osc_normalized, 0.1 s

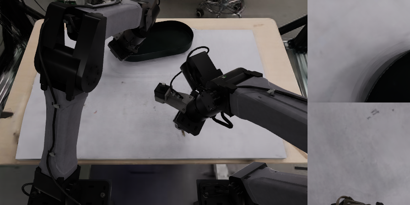R 192 -78 67, 14 28 -95, 87 -49 -2, 38. L 454 126 51, 28 46 -84, 77 -63 -9, 8. Camera -54 2 633, 47 0 -88, 0 -100 0

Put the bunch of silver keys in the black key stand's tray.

[-0.003, -0.001, -0.002, 0.000, 0.000, 0.000, 1.00, -0.004, 0.001, -0.002, 0.001, 0.005, -0.004, 1.00]
